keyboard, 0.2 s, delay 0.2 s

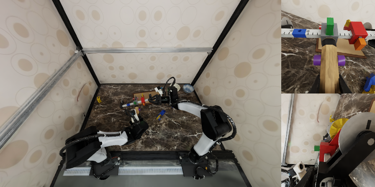R 77 609 428, -96 25 13, 28 91 32, 41. L -22 668 330, 2 32 95, 95 -31 9, 28. Camera 799, 0 77 63, 100 0 0

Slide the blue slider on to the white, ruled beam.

R> d10 r2 s2 x1 L> x28
